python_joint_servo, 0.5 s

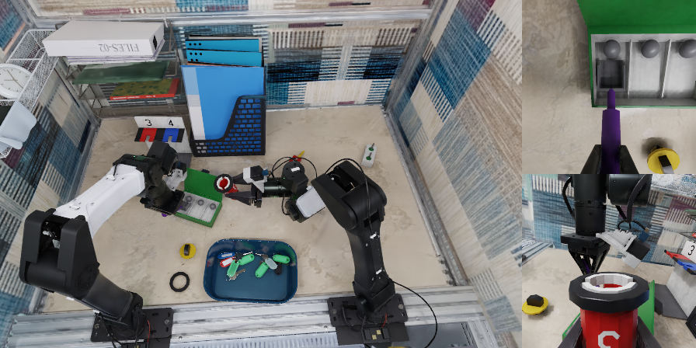R joints 30 120 49 78 -58 -5, 316 44 141, 2 100 5, 98 -3 18, 40. L joints -17 90 65 -57 0 6, 288 217 88, 12 -4 -99, -39 -92 -1, 16. Camera -148 -19 889, 56 -3 -83, -6 -100 0
right.servo_j([0.527, 2.099, 0.848, 1.363, -1.011, -0.093])
right.gripper.move(0.040)
left.servo_j([-0.297, 1.570, 1.139, -1.002, -0.005, 0.102])
left.gripper.move(0.016)

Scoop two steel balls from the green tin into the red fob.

right.gripper.move(0.000)
left.servo_j([-0.302, 1.628, 1.165, -0.972, -0.005, 0.104])
left.gripper.move(0.000)
